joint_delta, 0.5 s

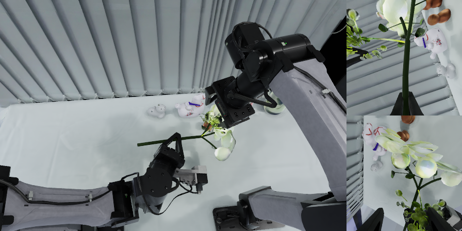R joints 12 71 81 -83 -11 81, 222 -145 234, 23 26 -94, -88 -35 -32, 63. L joints -80 70 18 41 -54 100, 190 -38 174, 89 -43 -10, 6 34 -94, 7. Camera -90 -1 688, 57 -6 -82, -10 -99 0

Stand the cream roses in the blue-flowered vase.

R566499440511469658491 L500500500500500500493
